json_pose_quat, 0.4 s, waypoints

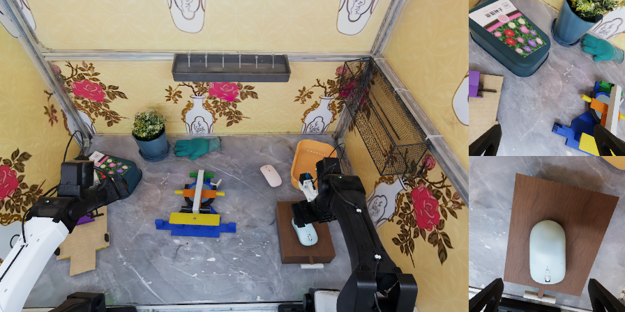R 243 -309 159, 19 6 -98, 22 -98 -2, 85. L 311 290 220, 68 1 -73, 32 -90 29, 92. Camera -133 -62 902, 64 -2 -76, -2 -100 1
{"right": {"position": [0.243, -0.309, 0.159], "rotation": [0.019, -0.989, -0.107, -0.097], "gripper": 0.085}, "left": {"position": [0.311, 0.290, 0.220], "rotation": [0.077, 0.908, 0.204, 0.357], "gripper": 0.092}}

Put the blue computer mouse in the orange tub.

{"right": {"position": [0.234, -0.314, 0.159], "rotation": [0.009, -0.989, -0.132, -0.070]}}
